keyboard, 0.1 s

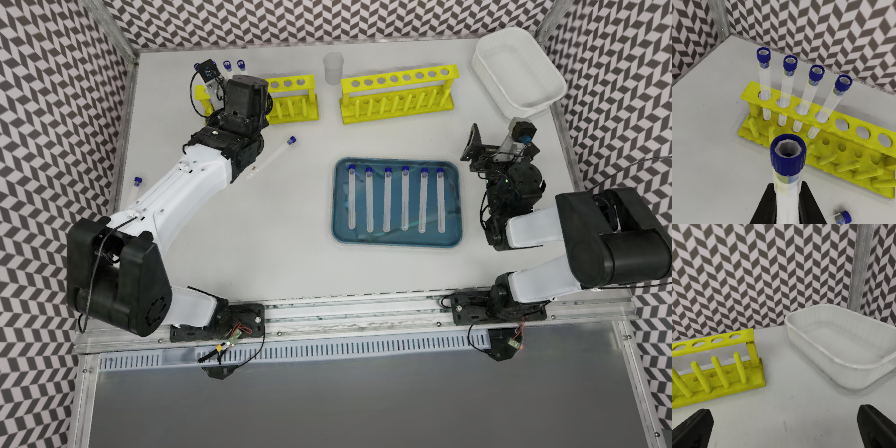R 348 696 427, 8 10 99, 99 7 -8, 92. L -214 651 452, -34 56 75, 88 -9 47, 15. Camera 836, 0 95 30, 100 0 0

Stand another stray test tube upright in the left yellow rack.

L> d4 r5 w10 i3 e4 j2 x15
